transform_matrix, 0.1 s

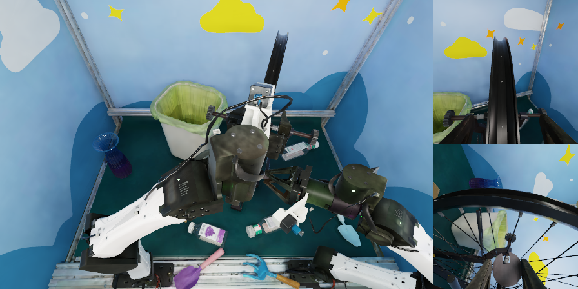R 157 -69 405, 49 85 -20, 12 17 98, 32. L 218 -31 571, 92 -40 0, -40 -91 9, 69. Camera -101 86 870, 61 -4 -79, -3 -100 3
right matrix: -0.866 0.119 0.485 0.157 0.499 0.168 0.850 -0.069 0.020 0.979 -0.205 0.405; gripper: 0.032
left matrix: 0.032 -0.397 0.917 0.218 0.085 -0.913 -0.398 -0.031 0.996 0.091 0.005 0.571; gripper: 0.069

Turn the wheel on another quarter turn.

right gripper: 0.027
left matrix: 0.025 -0.404 0.915 0.216 0.085 -0.911 -0.404 -0.026 0.996 0.088 0.011 0.576
